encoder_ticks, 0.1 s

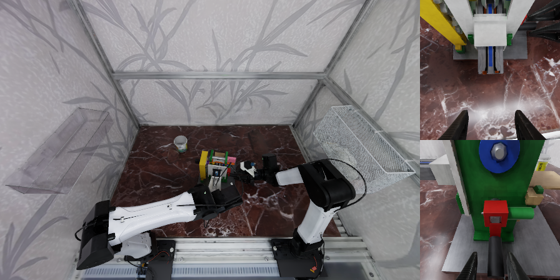R joints 12 110 40 24 -64 -43, 318 -86 61, 13 94 -32, 99 -14 1, 34. L joints -70 84 66 -56 -25 -56, 173 41 156, 49 -9 -87, -18 -98 0, 53. Camera -51 61 800, 64 -1 -77, -1 -100 0
2184,3300,2502,2324,1325,1564,34,1257,3000,2797,1412,1761,1407,53

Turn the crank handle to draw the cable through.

2197,3312,2496,2369,1358,1604,34,1257,3000,2797,1412,1761,1407,54
